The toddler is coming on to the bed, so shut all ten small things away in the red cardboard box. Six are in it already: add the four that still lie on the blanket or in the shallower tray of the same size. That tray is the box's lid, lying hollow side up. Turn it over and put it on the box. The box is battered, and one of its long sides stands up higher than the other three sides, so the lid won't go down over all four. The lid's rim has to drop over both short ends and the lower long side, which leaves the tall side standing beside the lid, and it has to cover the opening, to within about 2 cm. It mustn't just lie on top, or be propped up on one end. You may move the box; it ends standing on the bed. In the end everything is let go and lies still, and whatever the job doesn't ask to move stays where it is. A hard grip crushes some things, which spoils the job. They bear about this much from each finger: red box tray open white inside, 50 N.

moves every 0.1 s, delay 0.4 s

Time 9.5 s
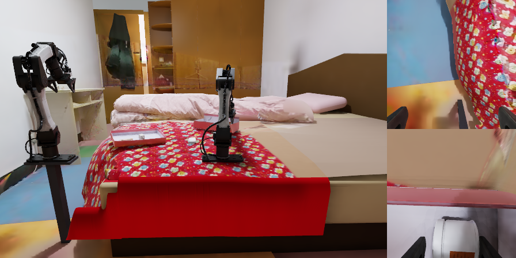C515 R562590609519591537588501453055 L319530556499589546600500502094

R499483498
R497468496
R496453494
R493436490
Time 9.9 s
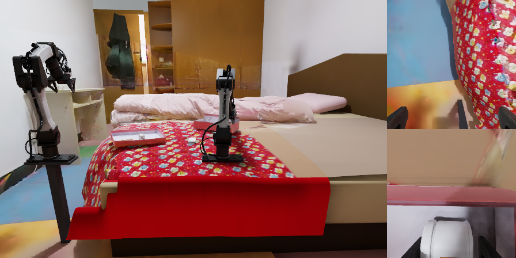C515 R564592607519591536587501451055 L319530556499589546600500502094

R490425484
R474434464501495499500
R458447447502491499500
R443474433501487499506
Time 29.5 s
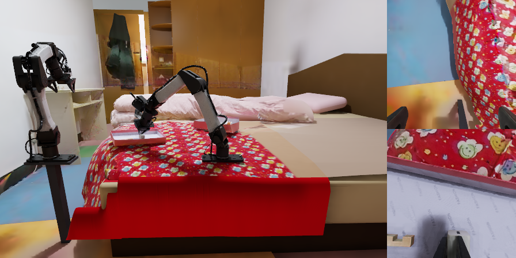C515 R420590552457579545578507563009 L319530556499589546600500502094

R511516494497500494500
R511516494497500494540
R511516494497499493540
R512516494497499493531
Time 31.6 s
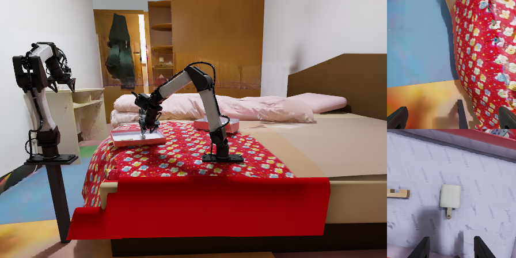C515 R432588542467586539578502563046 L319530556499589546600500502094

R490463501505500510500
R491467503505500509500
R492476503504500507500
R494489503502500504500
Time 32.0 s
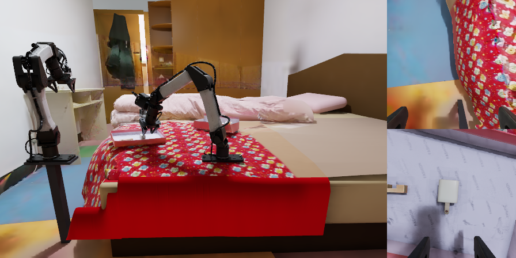C515 R433588541468587538578501563046 L319530556499589546600500502094

R496499502
R497501501
R497501501
R497501501
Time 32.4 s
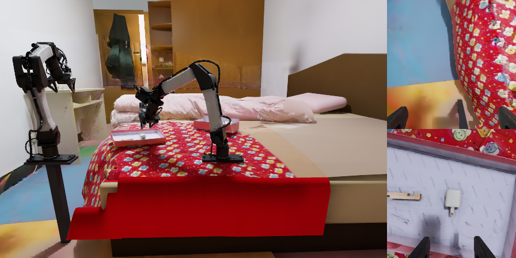C515 R431579541462583541578504563046 L319530556499589546600500502094

R498501501
R499502500
R499502500
R500503500
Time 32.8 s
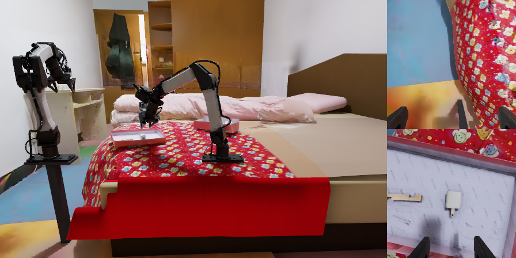C515 R431578542461582542578505563046 L319530556499589546600500502094

R500503500
R500503500
R500503499
R500503500
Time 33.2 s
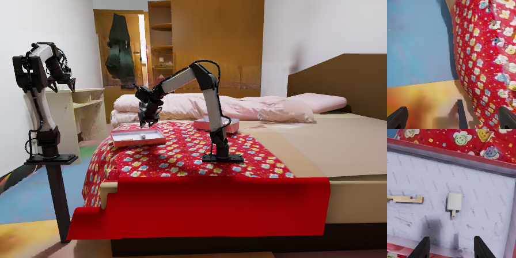C515 R430578542460581542578506563046 L319530556499589546600500502094

R501503500
R500503500
R500503500
R498509503500501499500
R495515507499502499500
R491526513499504499505
R488532519500505500505
R486530521500505501500
R487525523500505503500
R488516521501504504500
R489510517501503504500
R490507513501502503500
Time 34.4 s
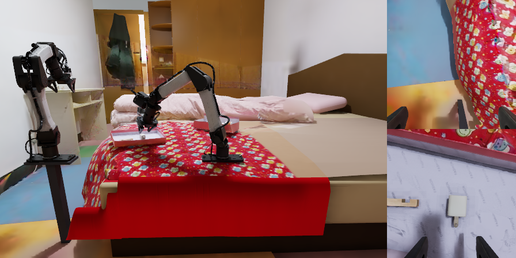C515 R427587544463583541578504562051 L319530556499589546600500502094

R491506511500502503500
R495505509
R498503508
R499502506500501501494
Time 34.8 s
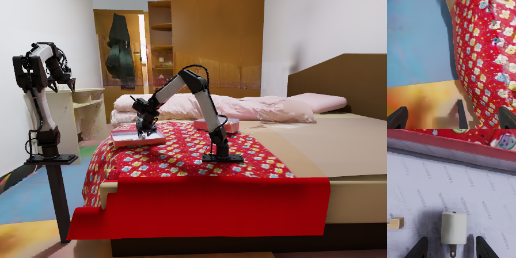C515 R425594548464583543580504560051 L319530556499589546600500502094

R499501505500501501494
R500502505500501500488
R501502504499501500488
R501502504499501500488
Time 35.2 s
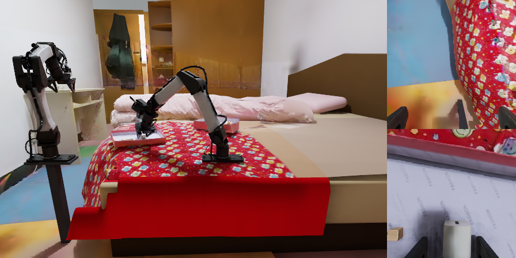C515 R423595550463582543580505560050 L319530556499589546600500502094

R501501503499500500488
R500501501500500500488
R499501499500500500488
R499501498500499500488
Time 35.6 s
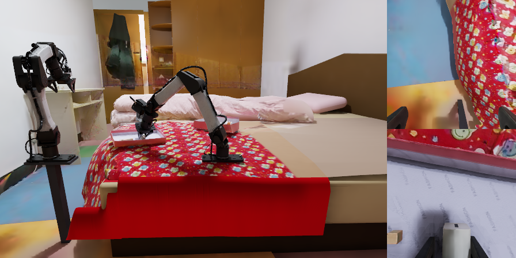C515 R423595550463582544580505559036 L319530556499589546600500502094

R499501498500499500494
R499501498500499500494
R499501498500500500494
R499501498500500500504
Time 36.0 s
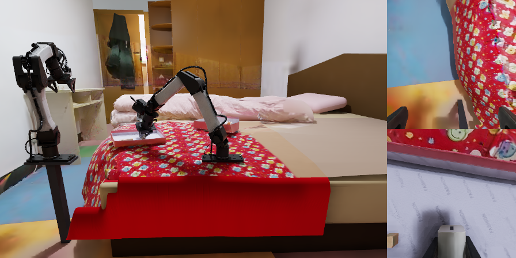C515 R423596551463582544581505558025 L319530556499589546600500502094

R501490499
R503480501
R508461503
R514445503
R537440509500506499500
R558439515501512499500
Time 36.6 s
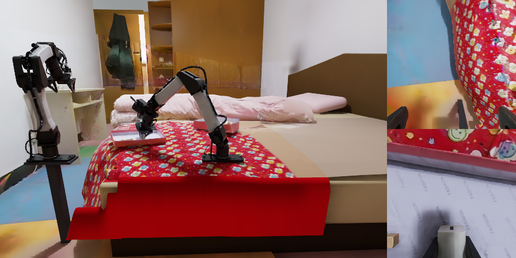C515 R423595552463582544581506559025 L319530556499589546600500502094

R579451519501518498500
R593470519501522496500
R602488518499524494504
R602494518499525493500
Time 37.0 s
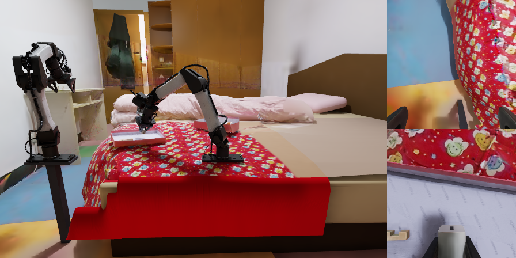C515 R425584554463582544582506557025 L319530556499589546600500502094

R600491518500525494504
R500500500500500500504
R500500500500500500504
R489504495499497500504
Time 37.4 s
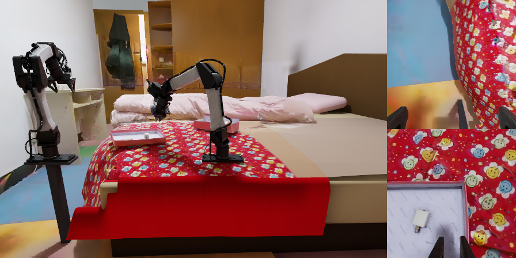C515 R445573561469580551590507543017 L319530556499589546600500502094

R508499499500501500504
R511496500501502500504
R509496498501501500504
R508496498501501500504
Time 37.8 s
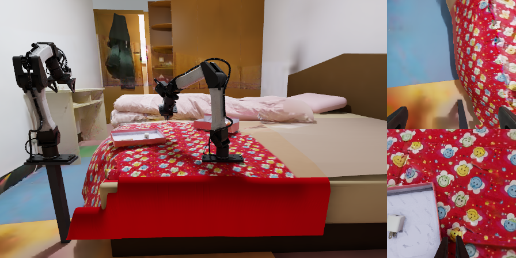C515 R458573565476581553594506532008 L319530556499589546600500502094

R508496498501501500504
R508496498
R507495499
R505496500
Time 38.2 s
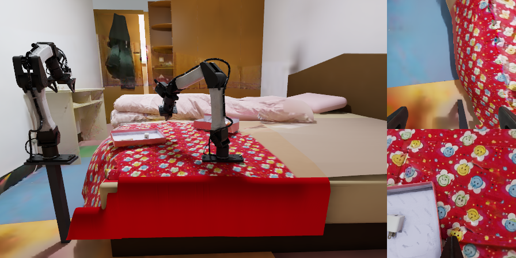C515 R458574566477581553595506532000 L319530556499589546600500502094

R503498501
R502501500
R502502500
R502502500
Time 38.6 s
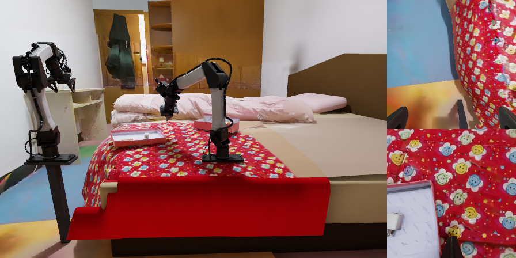C515 R459573565476581554595507532000 L319530556499589546600500502094

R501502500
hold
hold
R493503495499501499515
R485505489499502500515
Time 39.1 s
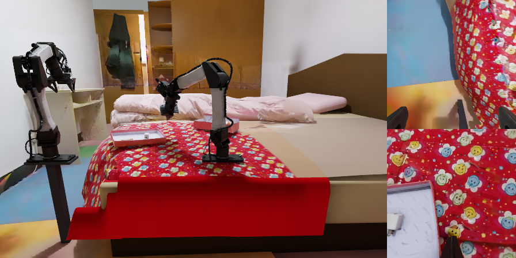C515 R460572565476581554595507532000 L319530556499589546600500502094

R469510478497505500530
R453516468496507501520
R445519464495509501529
R448520464495512501519
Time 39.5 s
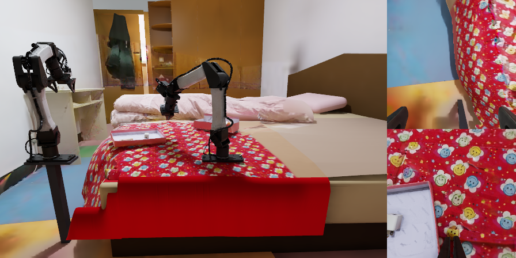C515 R460572565477580555595506531009 L319530556499589546600500502094

R461515472496513501519
R471512479497512500509
R487509488498509499505
R496507494499507498500
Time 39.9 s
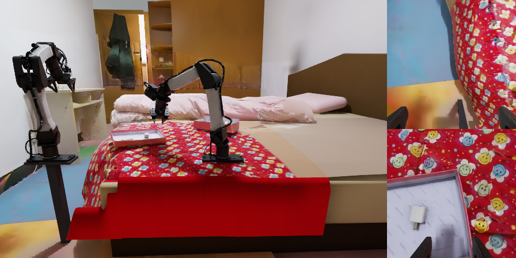C515 R445576556477581553596508528047 L319530556499589546600500502094

R501507496499504497500
R500506497499503497500
R498506496499501497500
R498506497499501497500
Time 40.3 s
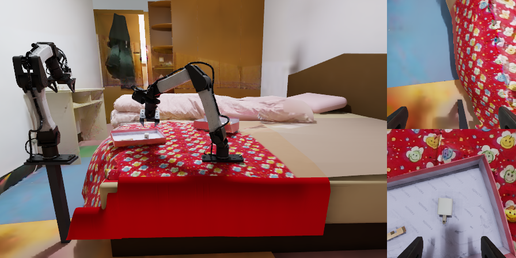C515 R436578550479582553597511520061 L319530556499589546600500502094

R498506496
R499505497
R500502498
hold
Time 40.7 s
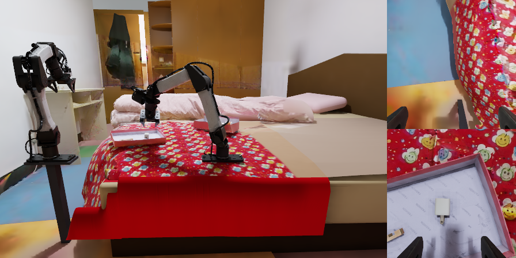C515 R436579550481582554598511517061 L319530556499589546600500502094

hold
hold
hold
hold
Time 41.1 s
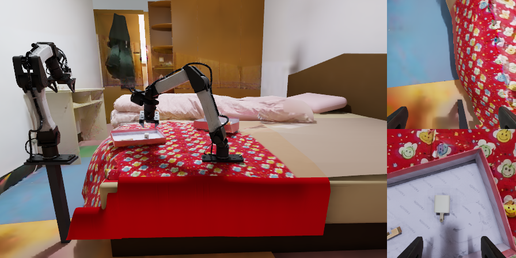C515 R436580549483583553598509517061 L319530556499589546600500502094

R495507503
R491514505
R485523509499501500494
R480528513500501502494
R480527518500501504495
R483524520501501505500
R486517521501500505500
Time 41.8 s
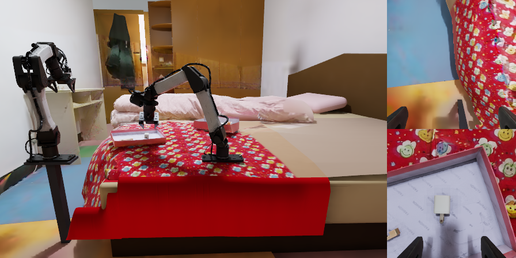C515 R436583549485584553598507517060 L319530556499589546600500502094

R488514521501500505500
R490510518501499505500
R490509515500498505500
R491505512500498504500
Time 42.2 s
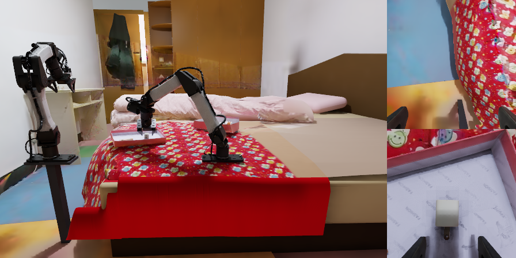C515 R432593552487584552599505516055 L319530556499589546600500502094

R493504508500498503500
R494503506499498503494
R494501506499498503494
R494501505499498503488
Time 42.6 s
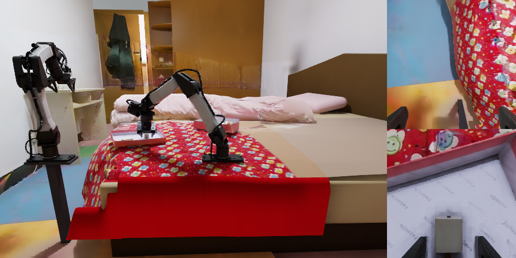C515 R430596555486583553599507515055 L319530556499589546600500502094

R495501505499498503488
R495501505499499503488
R497501503499499502488
R498501501500499501488
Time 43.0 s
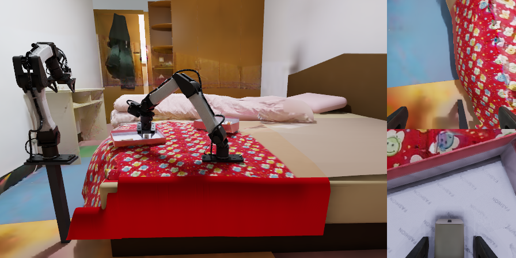C515 R430597556486583554599507515047 L319530556499589546600500502094

R499501499500499500488
R500501499500500500488
R501501499500500500488
R501501499500500500494
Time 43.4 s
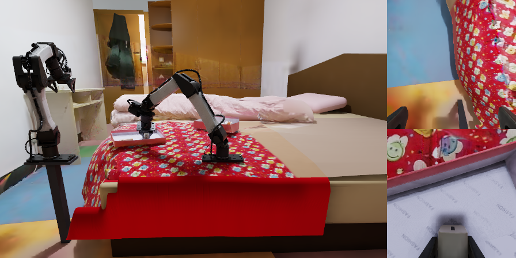C515 R429597558484583553598509516029 L319530556499589546600500502094

R501501499500500500494
R502501499500500499494
R502502499500500499504
R502502499
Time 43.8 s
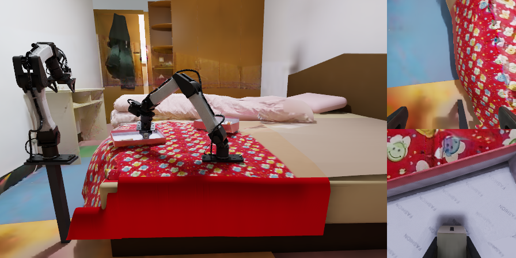C515 R428597558483583553598510517025 L319530556499589546600500502094

R502502499
R502502499
R502501499
R502501499
R502501499
R502501499
R502501499
R502501499
R502501500
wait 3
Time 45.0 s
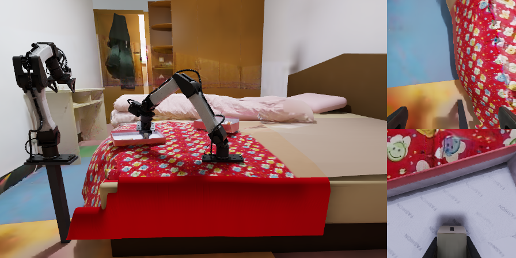C515 R428597558483583553598510517026 L319530556499589546600500502094

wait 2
R503491500
R504481501
R508463502
R511444504
R528432510501503501500
R541425516502506503500
R560435520503509503500
R574453520503511501500
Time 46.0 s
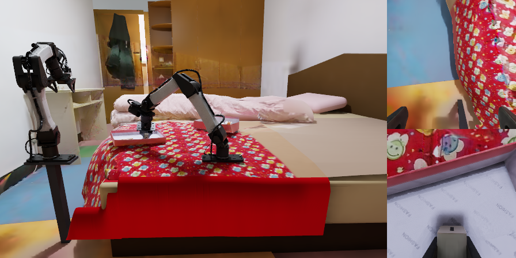C515 R430597557485584552598507517026 L319530556499589546600500502094

R582471518502511498500
R581477518502511497500
R578474520504510499500
R577471520505510500500
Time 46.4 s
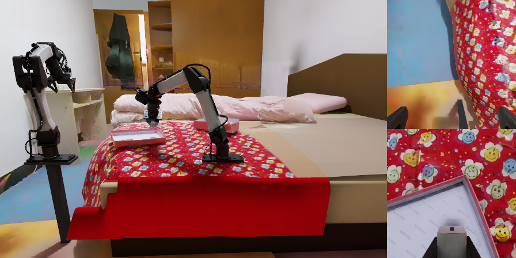C515 R443580562487583554599509510026 L319530556499589546600500502094

R576469520505510500500
R574470520505509500500
R574473519505509499500
R574475517504508499500
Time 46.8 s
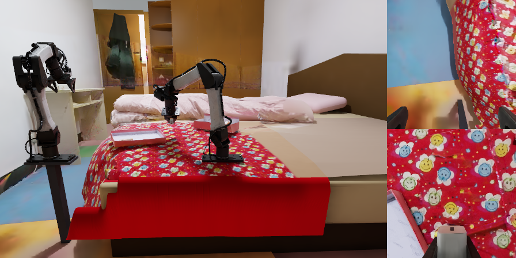C515 R471577567499584554600503497026 L319530556499589546600500502094

R572476517504507500500
R570475517504506500500
R560477516504504501500
R549477516505502501500
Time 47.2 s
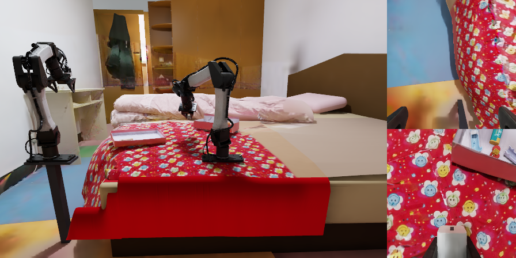C515 R499572574510582556598501482026 L319530556499589546600500502094

R531479513505500502500
R519479513506498503500
R506479511508497503500
R499478511508497504500
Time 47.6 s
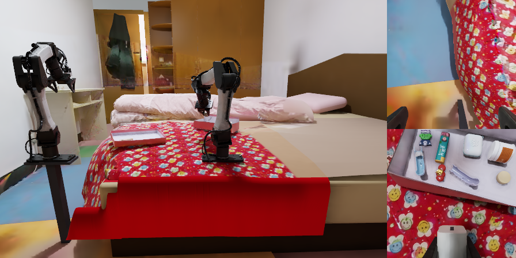C515 R525569579521582554595497468026 L319530556499589546600500502094

R495478510509497504500
R495478510509498504500
R495478510509499504500
R496478510509499504500
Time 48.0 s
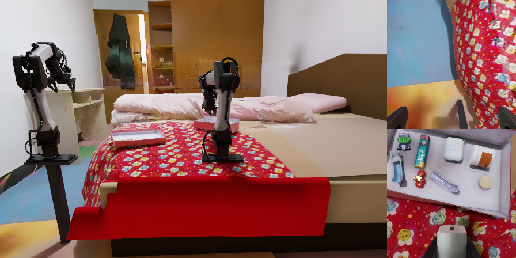C515 R533569580523583551594494467026 L319530556499589546600500502094

R496479509508499504500
R497482508507499503500
R498487506505500502500
R499494504
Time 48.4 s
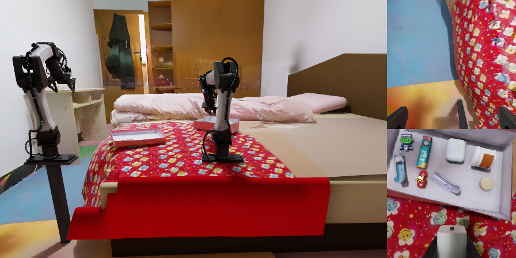C515 R533569580522583552595495468026 L319530556499589546600500502094

R500498502
hold
hold
hold
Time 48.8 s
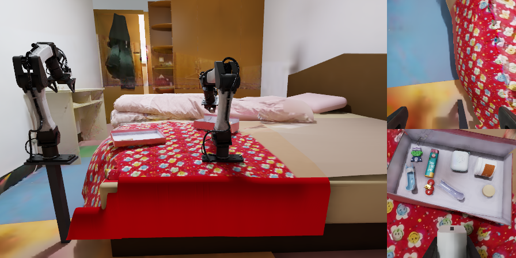C515 R532564582519580558595500469026 L319530556499589546600500502094

hold
hold
R505506504498501501500
R510510509496503501500
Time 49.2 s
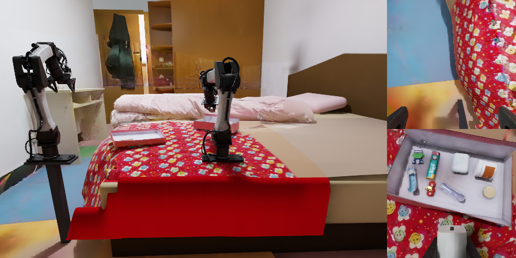C515 R532563582519579558595500469026 L319530556499589546600500502094

R518519519493505502500
R522528526490506503500
R526535531488507504500
R528537533488507505500
R526537532488506505500
R525538530488505506500
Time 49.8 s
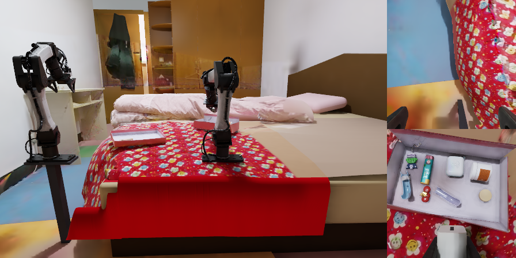C515 R536564586520581555593501464026 L319530556499589546600500502094

R517541521489503505500
R511544512490502504500
R503543502492500502500
R499540502495499501500
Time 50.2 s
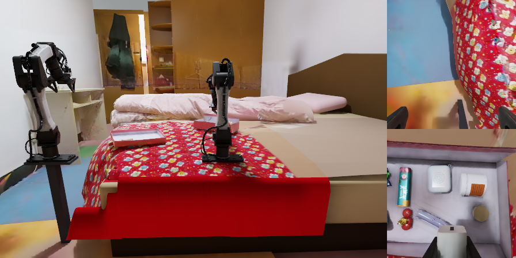C515 R547574598522587545589502454026 L319530556499589546600500502094

R499536500497499501500
R499538496496499501500
R499535493494499501500
R499529493494499501500
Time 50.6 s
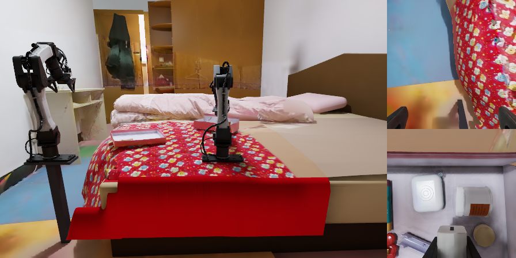C515 R552583603521590538587501450026 L319530556499589546600500502094

R498524492494499500514
R498522491494499500509
R498523489493499500506
R498523488493499500500
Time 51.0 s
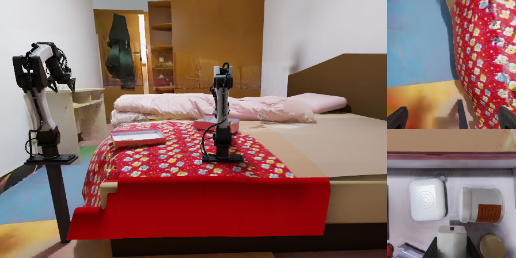C515 R552588605520589541587503450026 L319530556499589546600500502094

R498521489493499500500
R498515492495499500500
R499514491494499500500
R498504490494499500500
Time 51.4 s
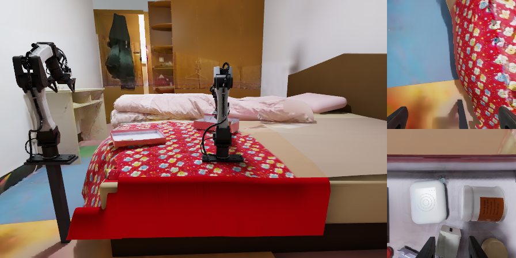C515 R552589605520589541587503450035 L319530556499589546600500502094

R497494488494499500500
R496479486494499500500
R495463485494499500500
R492443482496498500500
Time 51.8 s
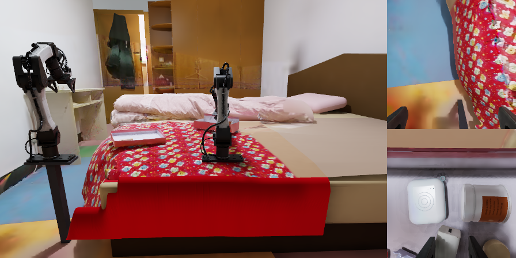C515 R552590605520589541587503451035 L319530556499589546600500502094

R488426482
R467431473502486500500
R446442465504475501500
R429465459504465502500
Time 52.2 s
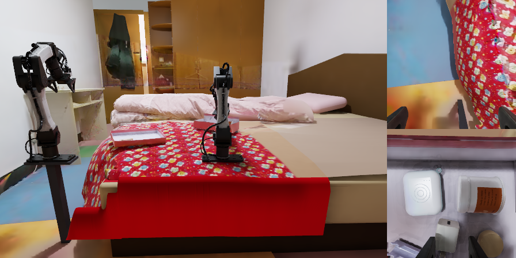C515 R552588603520591535587500451035 L319530556499589546600500502094

R424485457503460502500
R423496461503458502500
R423495468506457503500
R422489473509457504500
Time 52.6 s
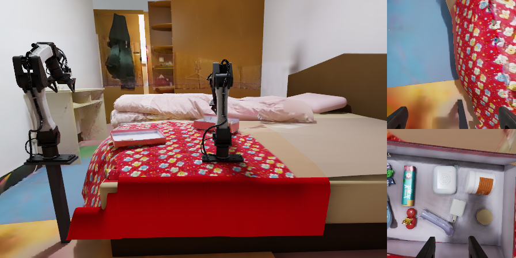C515 R542572598515590541593501463035 L319530556499589546600500502094

R421486474511456505500
R421486474511456506500
R421487473511456506500
R421487472510457506505
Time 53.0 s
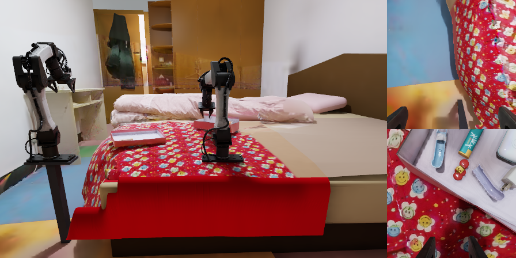C515 R521575585499592539600502499035 L319530556499589546600500502094

R420487471510456507505
R420487470510456508500
R420492469508456507500
R420496469507456506500
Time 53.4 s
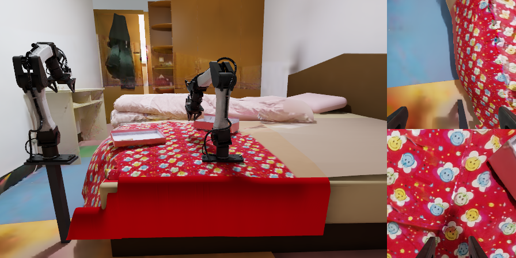C515 R493577574477590536588503548036 L319530556499589546600500502094

R418495469506456506500
R416487472508456509500
R415482472508456510500
R417483470507456510500
